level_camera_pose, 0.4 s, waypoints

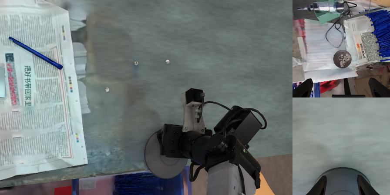R 364 690 24, 2 97 22, 100 -1 -6, 54. L -443 406 -7, 5 90 44, 99 0 -11, 92. Camera 715, 39 91 14, 92 -40 0
R591672256502597522600499494054 L389602248505590544599500489092

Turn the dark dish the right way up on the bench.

R594665259510595530599494488053
